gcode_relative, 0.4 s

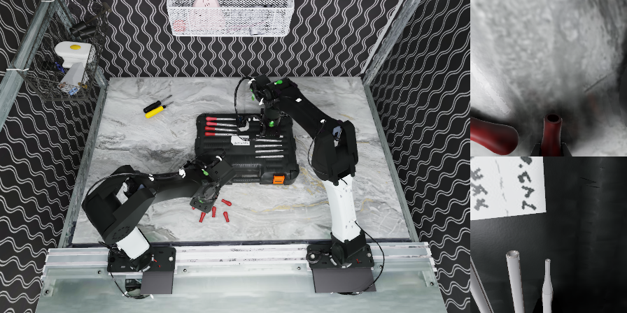R 406 -101 91, 5 -1 -100, 100 -6 5, 5. L 195 112 15, 18 2 -98, 88 -45 16, 11. Camera -148 40 944, 48 -2 -88, -2 -100 2

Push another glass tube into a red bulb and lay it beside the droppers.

T1 G91 G1 X0.9 Y0.3 Z24.0 A0.7 B0.3 C-1.4 S0.0
T2 G91 G1 X-6.6 Y1.0 Z19.9 A-0.1 B-0.4 C0.1 S0.0
